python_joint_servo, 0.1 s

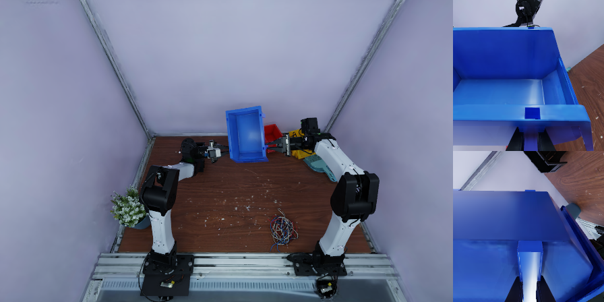R joints 4 109 95 -42 -74 80, 408 -113 277, 9 97 -22, -70 -10 -71, 14. L joints -12 115 67 64 74 29, 409 52 252, 5 -100 8, -70 -10 -71, 14. Camera -124 56 881, 64 2 -77, 1 -100 -1
right.servo_j([0.072, 1.898, 1.667, -0.727, -1.292, 1.397])
right.gripper.move(0.014)
left.servo_j([-0.211, 2.010, 1.175, 1.121, 1.295, 0.511])
left.gripper.move(0.014)

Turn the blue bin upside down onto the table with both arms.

right.servo_j([0.060, 1.866, 1.725, -0.757, -1.296, 1.184])
right.gripper.move(0.000)
left.servo_j([-0.234, 1.995, 1.235, 1.134, 1.266, 0.708])
left.gripper.move(0.000)
